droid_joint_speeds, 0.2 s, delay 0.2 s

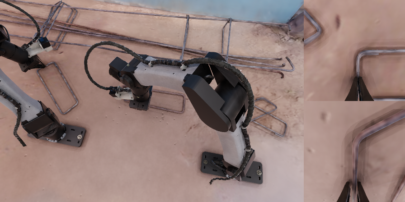R joints 64 121 84 -55 1 -26, 169 29 16, 0 -4 -100, 100 -1 0, 14. L joints 45 107 60 -43 20 90, 262 486 12, 24 -24 -94, -71 -71 0, 4. Camera -100 -58 713, 38 7 -92, 19 -98 0

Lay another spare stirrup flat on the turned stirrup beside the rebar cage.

[0.00, -0.15, 0.09, -0.25, 0.01, 0.05, 0.86, -0.02, -0.17, 0.14, -0.32, -0.02, -0.05, 1.00]
